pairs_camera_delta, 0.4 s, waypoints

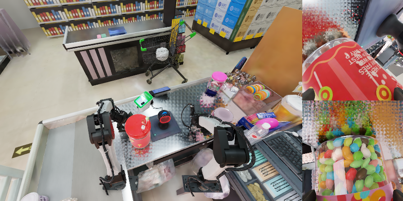R 399 172 844, 72 26 64, -16 -84 52, 94. L -130 171 838, 78 51 37, 60 -77 -21, 94. Camera 842, -2 -64 -76

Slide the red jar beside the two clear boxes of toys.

R: position x=+49 y=-43 z=+35 rotation rx=+3.1 ry=+0.6 rz=+2.4 | L: position x=+17 y=+58 z=-43 rotation rx=-8.4 ry=-0.8 rz=+7.3
